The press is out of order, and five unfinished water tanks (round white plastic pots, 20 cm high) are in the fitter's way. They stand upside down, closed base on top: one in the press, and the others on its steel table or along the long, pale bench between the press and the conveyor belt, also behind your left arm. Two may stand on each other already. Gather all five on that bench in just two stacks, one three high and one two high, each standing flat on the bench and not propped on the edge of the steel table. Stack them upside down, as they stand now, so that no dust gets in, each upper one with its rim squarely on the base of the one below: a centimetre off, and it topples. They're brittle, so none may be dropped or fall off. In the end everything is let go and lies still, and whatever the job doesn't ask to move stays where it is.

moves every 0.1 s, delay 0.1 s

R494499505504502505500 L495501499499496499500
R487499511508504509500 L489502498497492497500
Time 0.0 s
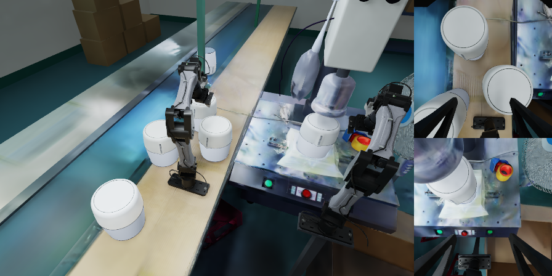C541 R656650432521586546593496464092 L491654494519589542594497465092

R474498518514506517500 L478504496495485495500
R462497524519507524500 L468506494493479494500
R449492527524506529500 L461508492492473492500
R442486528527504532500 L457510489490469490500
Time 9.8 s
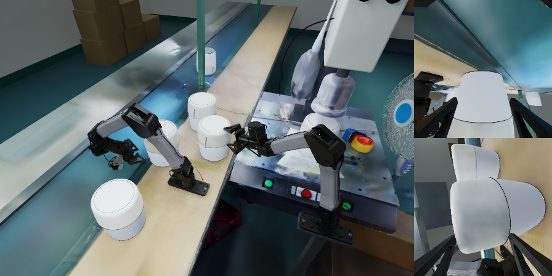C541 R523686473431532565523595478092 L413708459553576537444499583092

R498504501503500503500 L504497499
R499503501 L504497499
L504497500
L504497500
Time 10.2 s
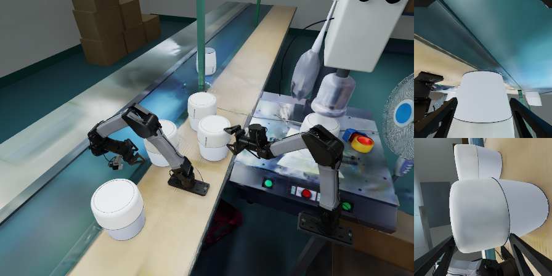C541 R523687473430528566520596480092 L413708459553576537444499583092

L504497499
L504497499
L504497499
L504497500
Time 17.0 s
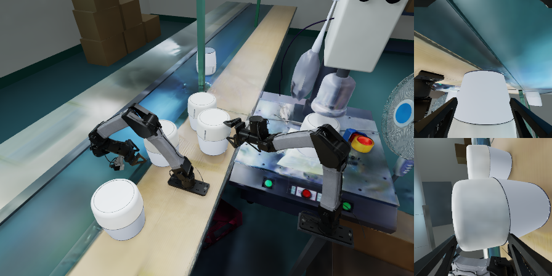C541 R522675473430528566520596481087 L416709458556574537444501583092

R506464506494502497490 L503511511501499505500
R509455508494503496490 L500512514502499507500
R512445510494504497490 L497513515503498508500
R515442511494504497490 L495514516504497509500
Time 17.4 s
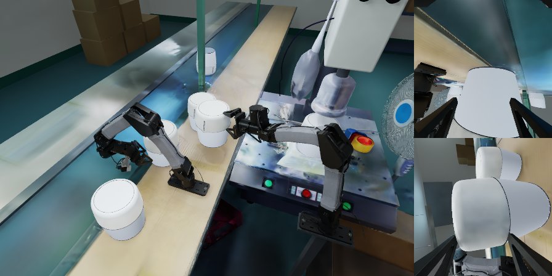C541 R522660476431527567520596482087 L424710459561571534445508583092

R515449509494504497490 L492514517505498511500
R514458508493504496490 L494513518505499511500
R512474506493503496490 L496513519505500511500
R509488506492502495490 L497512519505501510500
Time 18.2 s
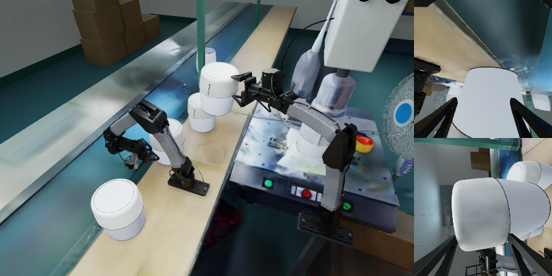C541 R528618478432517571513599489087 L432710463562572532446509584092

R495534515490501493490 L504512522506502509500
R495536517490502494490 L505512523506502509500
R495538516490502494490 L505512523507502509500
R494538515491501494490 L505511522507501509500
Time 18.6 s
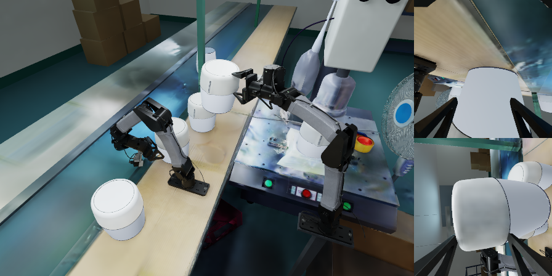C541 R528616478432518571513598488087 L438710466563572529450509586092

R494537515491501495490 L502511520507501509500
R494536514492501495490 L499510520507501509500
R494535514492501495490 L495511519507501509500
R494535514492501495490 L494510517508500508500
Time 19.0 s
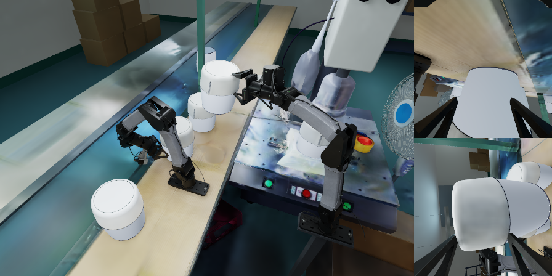C541 R528617479432519571514598487087 L443710468563573527452510587092

R494532513492501495490 L492511516508500508500
R496525508494501496490 L490511515508499508500
R499512503496501498490 L489511515508500508500
R501498499 L489510514508500508500
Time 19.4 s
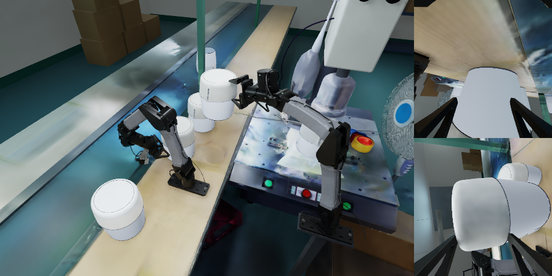C541 R527627482434528570519596480087 L444710469564572527452510587092

R502491498 L489510514508500509500
R501490498502500503490 L489510514508500508500
R501491499 L488510514507500508500
R501491499 L487509512506500508500
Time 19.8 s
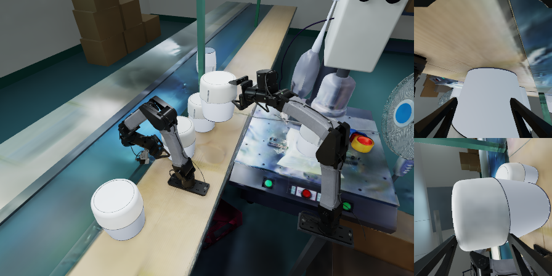C541 R527628482434529570520596479087 L444711470563573527453508588092

R501492499 L487508510506499507500
R501492499 L488507507504499507500
R501492499 L488506505503499506500
R501493499 L490504503502500505500
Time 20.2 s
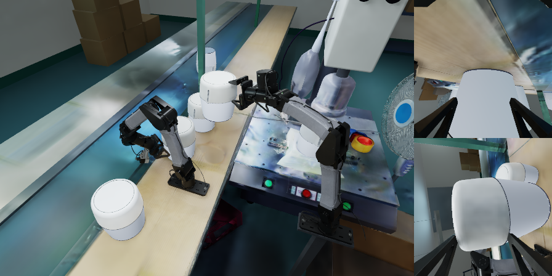C541 R527628482434529570519596479087 L443712472561573530452503588092

R501494498 L493503501501500503500
R502495498 L496501500
R502497498 L497500499
R502498498
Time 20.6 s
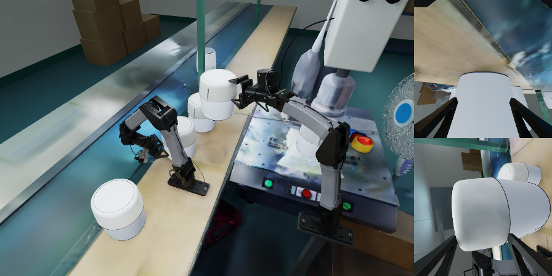C541 R526626483434527570518596480087 L442713473559574532452500588092

R502499498
R501499497
R501499497
R500500498
R499503499
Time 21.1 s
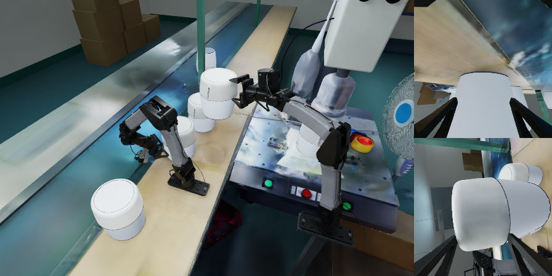C541 R527625482434526571517597481087 L442713473559575532452500588092

R499505500
R499505500
R499504500
R499502500
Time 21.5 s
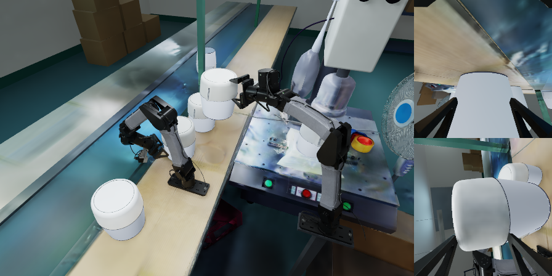C541 R527625482434526570518597481087 L441713473558575532452500588092

R499502500
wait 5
L503500501
L505500503
L509500505
L513501507
L519501511500501500500
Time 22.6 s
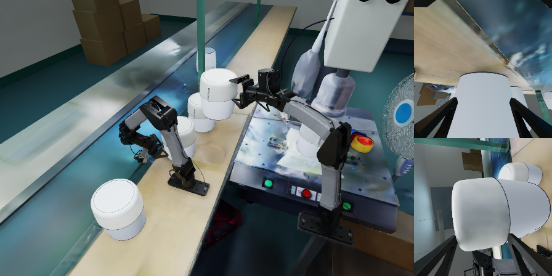C541 R527626482434526570518596480087 L441713473558575531453500588092

L524501513
L528500516501501500500
L532500518502501500500
L539500519502502498500
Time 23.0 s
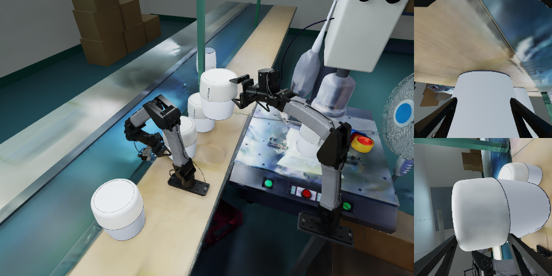C541 R527626482434526570518596480087 L447713476558577527456501590092

L543499521502501497500
L545499521502501496500
L546499522503501496500
L546499522503501495500
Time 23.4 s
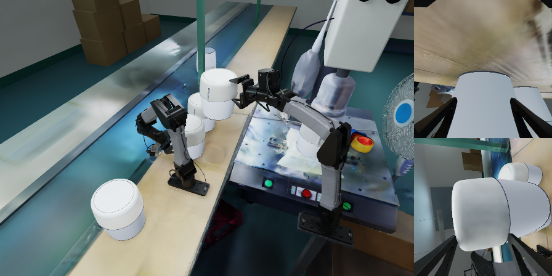C541 R527626482434526570518596480087 L458713480559578522463501593093

L546498522503501495500
L546498521503501495500
L546497521504501496500
L544497519504502495500
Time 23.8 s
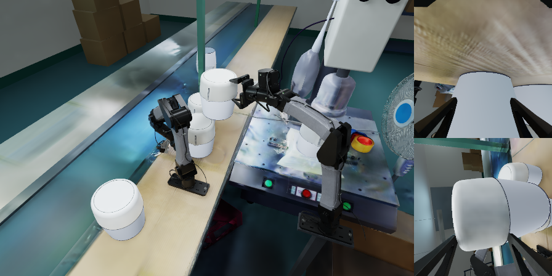C541 R527626482434526570518596480087 L471713485560578518469502595093

L541497518504501495500
L538497516504501495500
L537497514504501495500
L533496512505502495500
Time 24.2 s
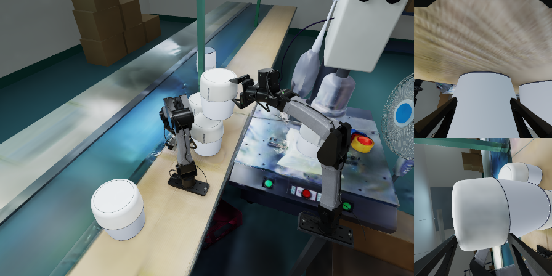C541 R527626482434526570518596480087 L481713489560578514474502597093

L530497510504502495500
L526497508504501495500
L525497507504501495500
L522497506504501495500
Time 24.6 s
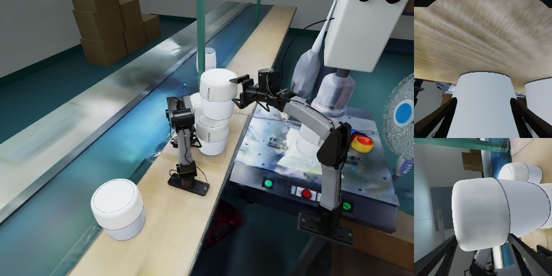C541 R527626482434526570518596480087 L488713491561578513477502597093

L520496505505501495500
L517496504505501495500
L516496504505501495500
L515496503505502495500
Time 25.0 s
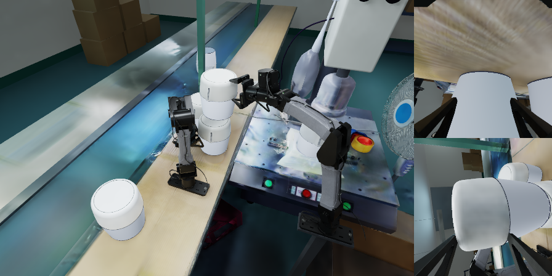C541 R527626482434526570518596480087 L490713492561578512478502597093

L514497502505502495500
L510497500504503495500
L506497497504503495500
L501495495503503495500
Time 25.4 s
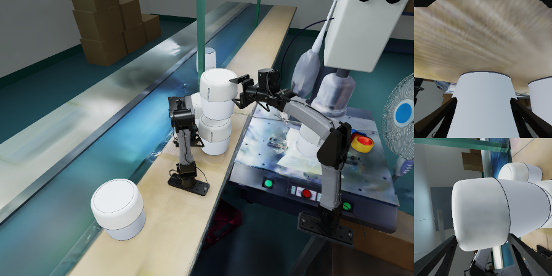C541 R527626482434526570518596480087 L491713492561578512478502598093

L495493492503504494500
L490489491502503495500
L487485493502502495500
L487484500503502496500
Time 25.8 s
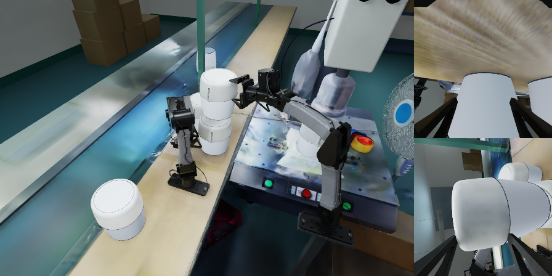C541 R527626482434526570518596480087 L487712489562577511479503598093

L488486503504500497500
L495491503503501497500
L501496501502501496500
L504498501502501496500
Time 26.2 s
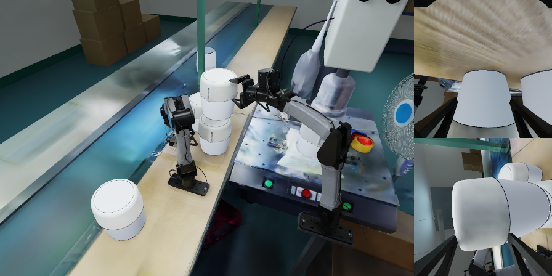C541 R527626482434526570518596480087 L482708490562577513479500598093

L504499502502501497500
L504499503502501497500
L504499503502501497500
L504499503501500497500
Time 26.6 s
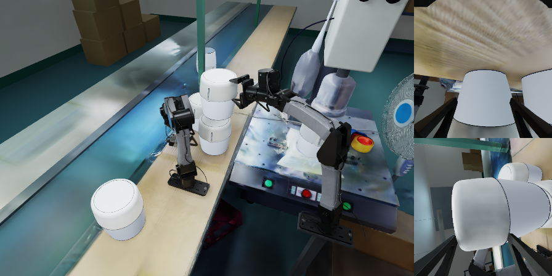C541 R527626482434526570518596480087 L482708489563577513479500598093

L503499503
L502499502
L501499502
hold
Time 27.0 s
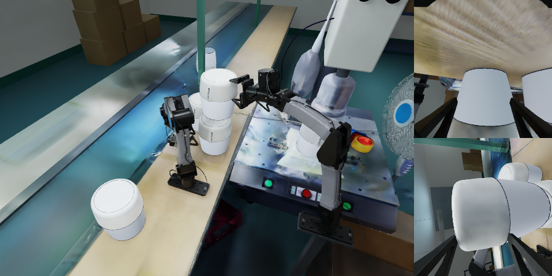C541 R527626482434526570518596480087 L483708490565575513479500598093

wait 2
R498501501
R497501501501500500490
R495506502
R492511503502500501490
R491516503
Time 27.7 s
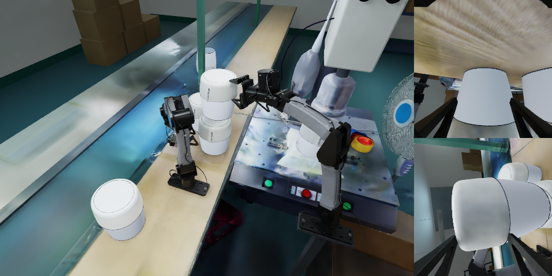C541 R527627482434527570518596480087 L483708490565575513479500598093

R491515503502499501490
R493508503502500501490
R494500501503500501490
R494494501504500502490
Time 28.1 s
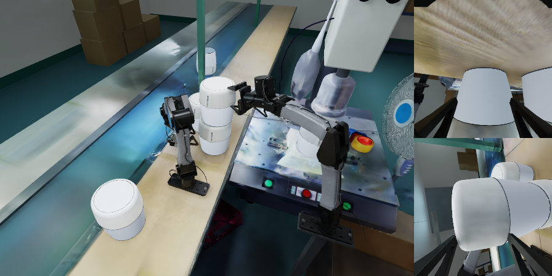C541 R526635483434530569520595477087 L483708490565575514479500598093

R495495501503500502490
R495496500
R495497500
R495497500
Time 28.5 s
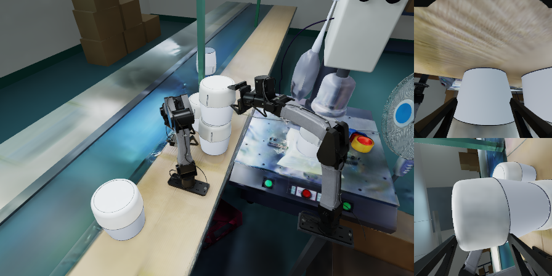C541 R526634484434529570519596479087 L483708490565575514479500598093

R495497500
R495498500
R496499501
R498501501
R500502502
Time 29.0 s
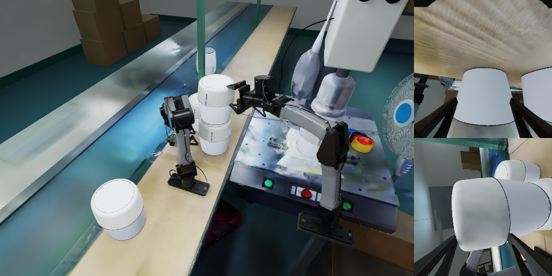C541 R524633483433527569518596480087 L483708490565575514479500598093

R501503503
R501504503
R501503502
R500503502
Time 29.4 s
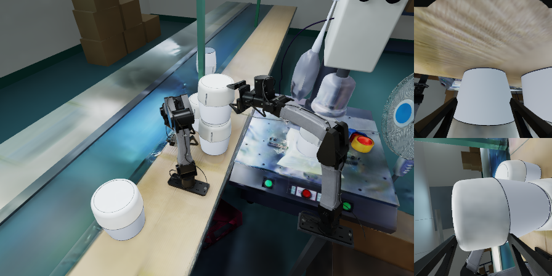C541 R524633483433526570518597481087 L483708490565575514479500598093

R500503502
R500503502
R500502501
hold
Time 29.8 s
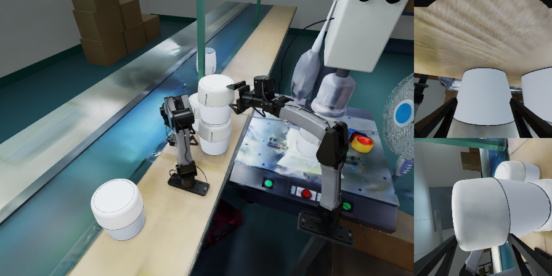C541 R524634483434527570518596480087 L483708490565575514479500598093

hold
hold
R501499500500500502507
R501499500500500504500
R501502500500500504500
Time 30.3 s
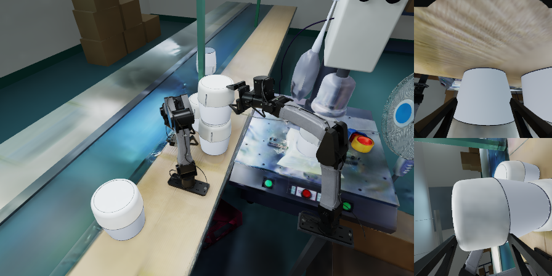C541 R524634484434527570518596480087 L483708490565575514479500598093

R500504498500500503500
R501504497
R502502496500500502500
R503508496498500500500
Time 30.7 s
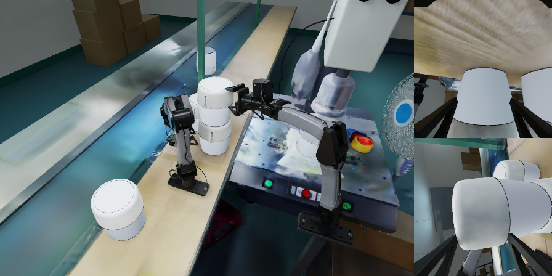C541 R523637484434525570516597481087 L483708490565575514479500598093

R503513494495500498500
R504518494493500495507
R505530493490500492500
R506534492489499490507
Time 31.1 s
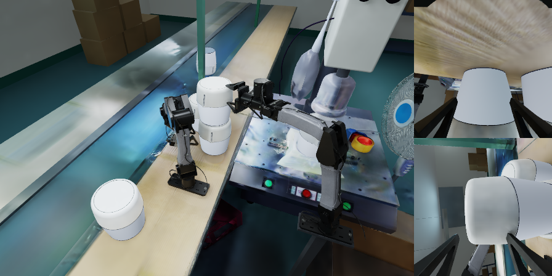C541 R523633485433517572511598486083 L483708490565575514479500598093

R500500500500500500500
R500500500500500500507
R500504499
R501517498494500495507
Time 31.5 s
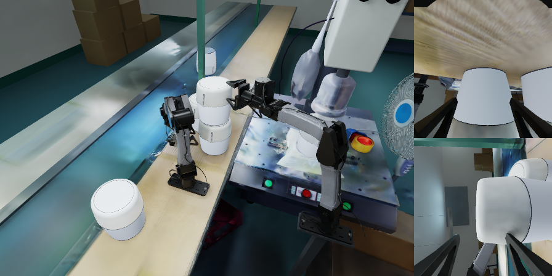C541 R523627486432509573506600493080 L483708490565575514479500598093

R501525498491500493500
R501527498491500492507
R501527498491500492500
R501526498491500492507
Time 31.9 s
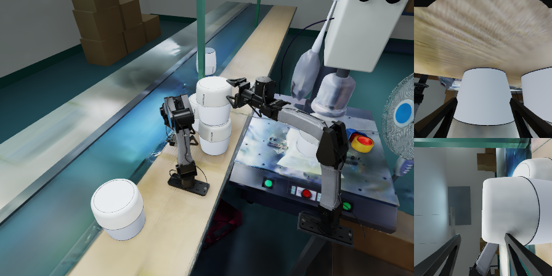C541 R523626486432507573504600495077 L483708490565575514479500598093

R501526498491500493500
R501524498492500493507
R501519498493500494500
R501515498495500496507
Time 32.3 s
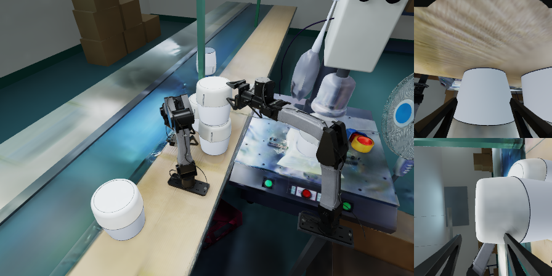C541 R523629486432512572508599490074 L483708490565575514479500598093

R500510499497500497500
R500505499498499499507
R500502499
hold
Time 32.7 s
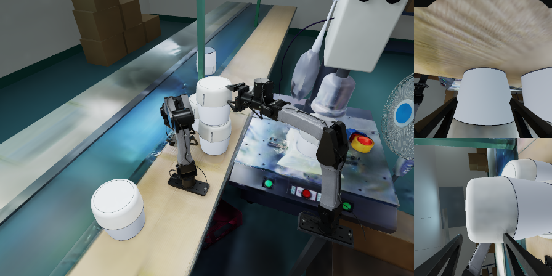C541 R523633485433517572511598486071 L483708490565575514479500598093

hold
hold
R500498500
R503501499499500500521
R506504498497501499521
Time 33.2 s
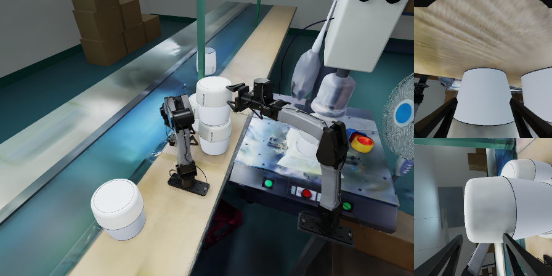C541 R523633485433518572511598486075 L483708490565575514479500598093

R506507496493501496511
R506509494490500493500
R505505495489500491500
R503503498489500490500
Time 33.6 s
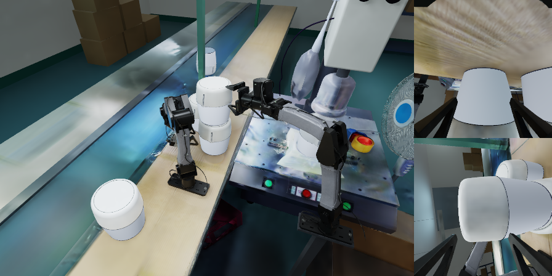C541 R524634484433524570515597481090 L483708490565575514479500598093

R500510502488500490500
R495525507486500488500
R492540510486500487500
R491543511486500488500
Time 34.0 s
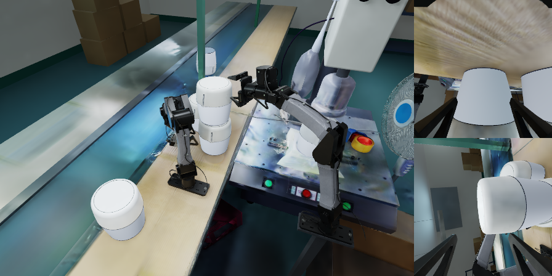C541 R525623483434528570518596478090 L483708490565575514479500598093

R493539510488500490500
R494531510491500491500
R494528508493500493500
R494527508494500494500
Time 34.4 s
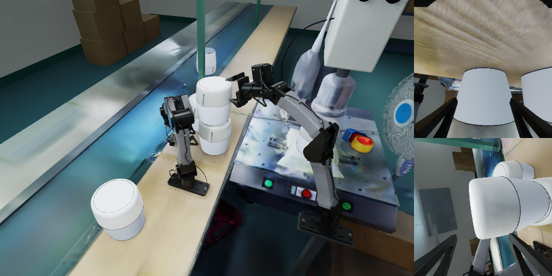C541 R524627485436536567523593472090 L483708490565575514479500598093

R494528509494500494500
R493526510495500495500
R493525510496500495500
R494525509496500496500
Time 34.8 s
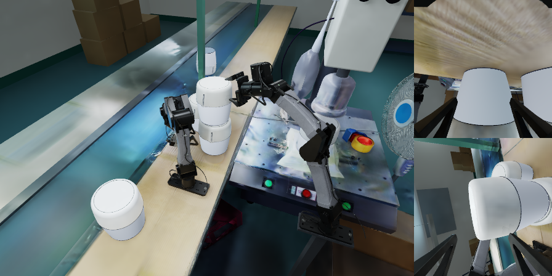C541 R523627485436538567524592470090 L483708490565575514479500598093

R494524509496500496500
R494524508496500496500
R494523508497500496500
R494525508496500496500
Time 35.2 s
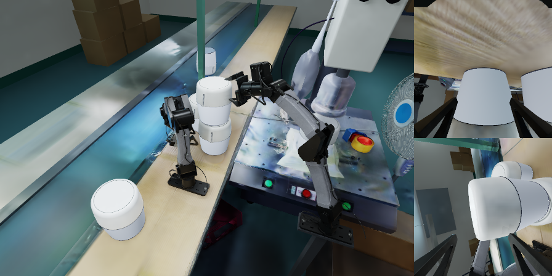C541 R523627486436539567524592470090 L483708490565575514479500598093

R495525508496500496500
R495522507497500496500
R497515504498500497500
R499505502
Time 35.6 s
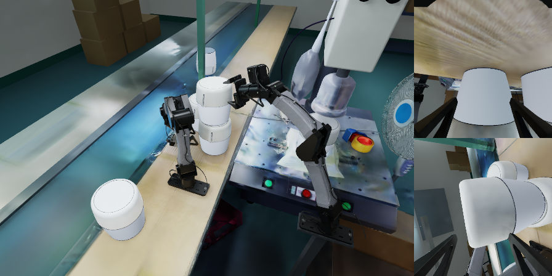C541 R522633487438543565527590467091 L483708490565575514479500598093

hold
R501498500
R501498500
hold
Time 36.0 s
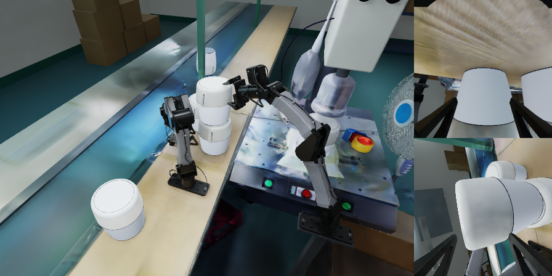C541 R522633487438543565528590466091 L483708490565575514479500598093

hold
R500498501502500501500
R499498502503500502500
R499499502503500503500
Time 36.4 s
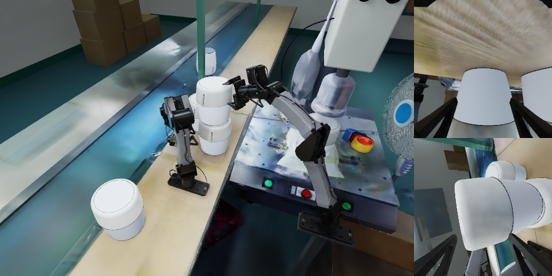C541 R521635488438544565528590466091 L483708490565575514479500598093

R501491500504500504500
R503493497503500503500
R502494497502500503500
R502496497502500502500
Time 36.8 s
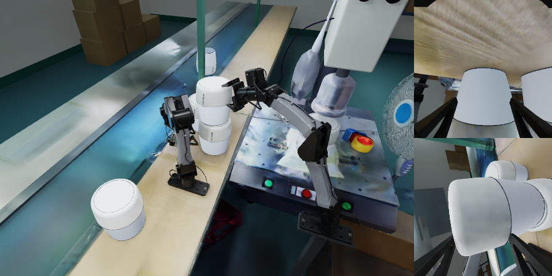C541 R521636489437542566527591468091 L483708490565575514479500598093

R502497497
R502499497
R502500497
R502500497
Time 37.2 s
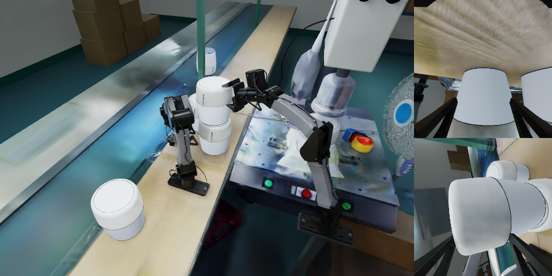C541 R521636488437540566526592469091 L483708490565575514479500598093

R502500497
R502500497
R502500497
R503500498
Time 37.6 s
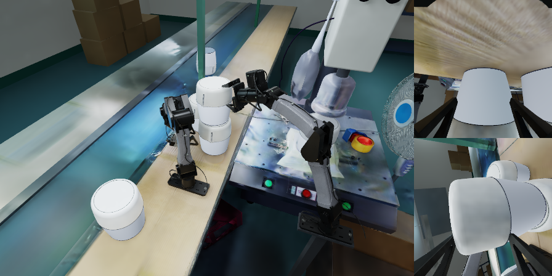C541 R521636488437540566526592470091 L483708490565575514479500598093

R503500498
R502500498
R501500497
R502500497
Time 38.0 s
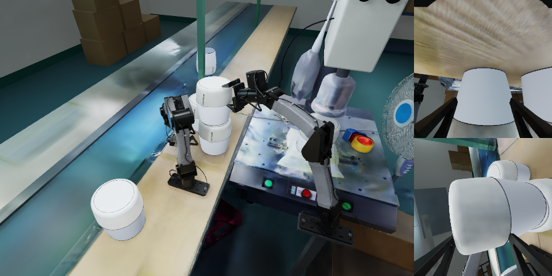C541 R521636488437539567526592470091 L483708490565575514479500598093

R502500498
R502500498
hold
hold
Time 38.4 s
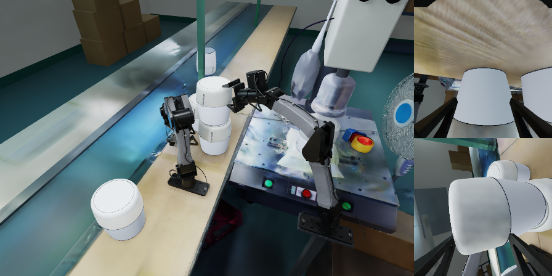C541 R521636488437539567525592470091 L483708490565575514479500598093

hold
hold
hold
hold
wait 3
